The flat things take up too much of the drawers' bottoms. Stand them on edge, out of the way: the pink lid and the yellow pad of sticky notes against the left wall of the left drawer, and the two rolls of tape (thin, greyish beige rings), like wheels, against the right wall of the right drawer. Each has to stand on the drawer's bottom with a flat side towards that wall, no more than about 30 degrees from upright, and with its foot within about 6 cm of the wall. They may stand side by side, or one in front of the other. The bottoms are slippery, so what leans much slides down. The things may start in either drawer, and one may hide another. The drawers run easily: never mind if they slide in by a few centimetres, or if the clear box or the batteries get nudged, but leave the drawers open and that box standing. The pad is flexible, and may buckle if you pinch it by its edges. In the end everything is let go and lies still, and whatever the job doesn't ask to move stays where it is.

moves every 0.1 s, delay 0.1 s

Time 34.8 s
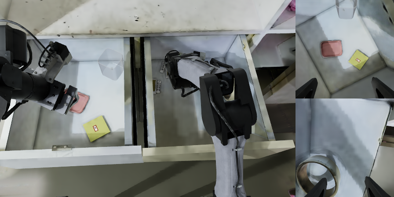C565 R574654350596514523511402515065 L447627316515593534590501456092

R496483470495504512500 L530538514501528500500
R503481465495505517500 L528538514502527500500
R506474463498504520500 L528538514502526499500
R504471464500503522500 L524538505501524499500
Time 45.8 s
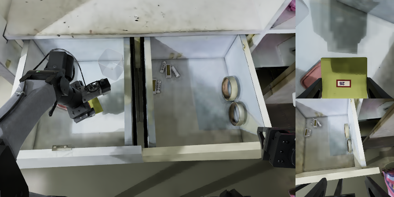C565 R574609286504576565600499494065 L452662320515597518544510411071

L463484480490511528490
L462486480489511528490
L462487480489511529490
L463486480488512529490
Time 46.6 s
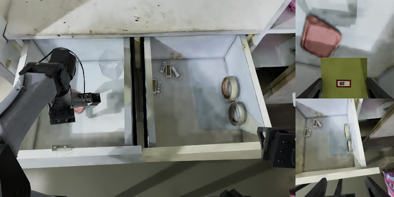C565 R574609286504576565600499494065 L432658314468595504522512403071

L459493472486512530490
L462500468486511526490
L467501473490509521490
L472498482495508517490
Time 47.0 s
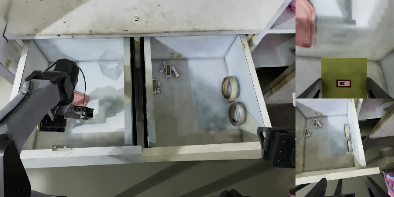C565 R574609286504576565600499494065 L422661306447585497511503401071

L480492491499506512490
L482491496501504509490
L483490498503503507490
L483492496502502506490
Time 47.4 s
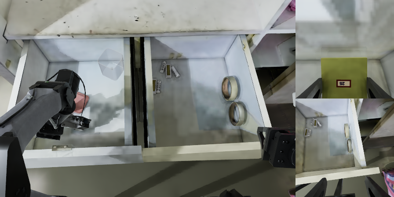C565 R574609286504576565600499494065 L418665303440580496506499400071

L485492496502502505490
L487491498502502505490
L488491497502502505490
L488491496501502505490
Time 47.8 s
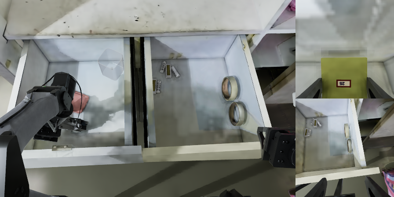C565 R574609286504576565600499494065 L415667303439579497505500400071

L487491496501501505490
L489489497501501505490
L491487497501501505490
L493487497500501504490
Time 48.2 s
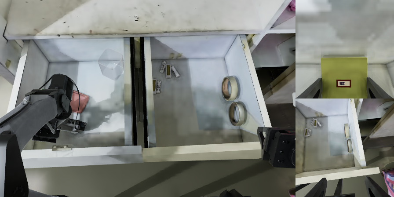C565 R574609286504576565600499494065 L414669302438579498505501400071

L493487496500501504490
L493487495500501504490
L493487495500501504490
L494488496500500504490
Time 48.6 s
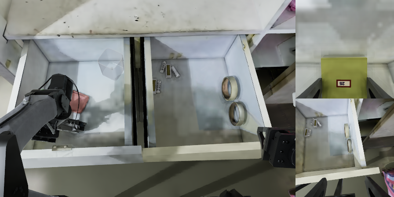C565 R574609286504576565600499494065 L413668303438578498504501400071

L496490497
L498495496
L499497496
L500498497
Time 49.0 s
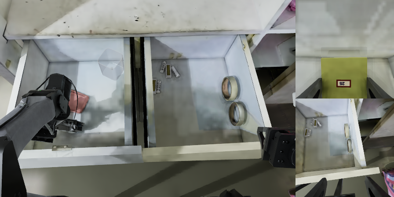C565 R574609286504576565600499494065 L412666302435576499504502400071

hold
hold
hold
hold
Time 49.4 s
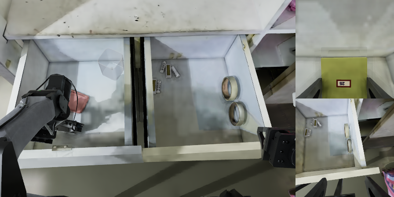C565 R574609286504576565600499494065 L412665301435576498504501400071

hold
L501500502
L501500502
L500500502
L500500502
hold
L497500502501500500508
L494501502
L492502502
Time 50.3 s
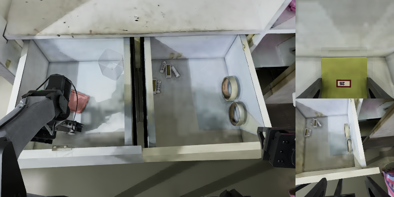C565 R574609286504576565600499494065 L412665301435576498504500400071

L493502503
L495505504
L495508504
L496509503
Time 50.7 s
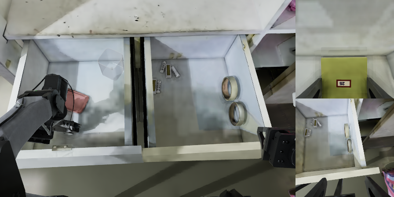C565 R574609286504576565600499494065 L410665301435576497505500400072

L497509502
L498508500
L499508500
L499508499
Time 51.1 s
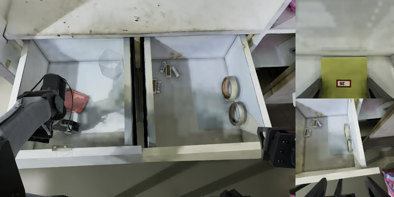C565 R574609286504576565600499494065 L409666302435576498504501400072

L499508499
L499506499
L499504499499500500520
L500503499499500500520
